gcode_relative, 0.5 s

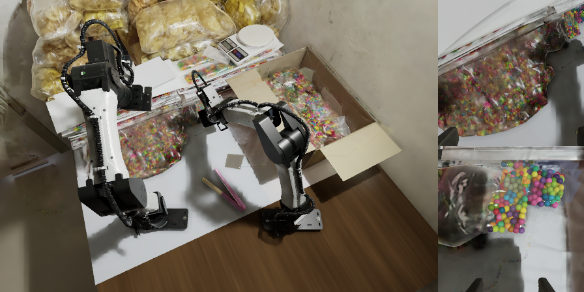R 401 64 57, 50 23 -83, 42 -91 0, 44. L 274 276 306, 46 0 -89, 0 -100 -1, 94. Camera -198 8 896, 48 2 -88, 1 -100 -1

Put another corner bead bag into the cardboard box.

T1 G91 G1 X2.4 Y3.2 Z-4.2 A0.2 B-0.1 C-0.2 S43.0
